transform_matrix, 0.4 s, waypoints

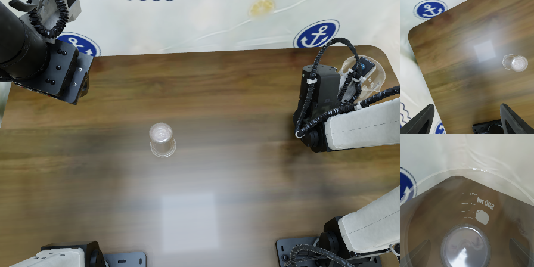R 338 -344 64, 53 -77 -35, -81 -58 5, 93. L 267 226 258, 34 2 -94, -33 -93 -14, 80. Camera -5 45 608, 43 -6 -90, -8 -100 3
right matrix: 0.242 -0.812 0.530 0.338 -0.259 -0.581 -0.772 -0.344 0.935 0.050 -0.351 0.064; gripper: 0.093
left matrix: 0.879 -0.334 0.341 0.267 -0.362 -0.932 0.023 0.226 0.310 -0.144 -0.940 0.258; gripper: 0.080

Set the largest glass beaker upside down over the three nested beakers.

right matrix: 0.219 -0.803 0.554 0.351 -0.271 -0.595 -0.756 -0.350 0.937 0.016 -0.348 0.065; gripper: 0.094
left matrix: 0.879 -0.333 0.341 0.267 -0.362 -0.932 0.023 0.226 0.310 -0.144 -0.940 0.258
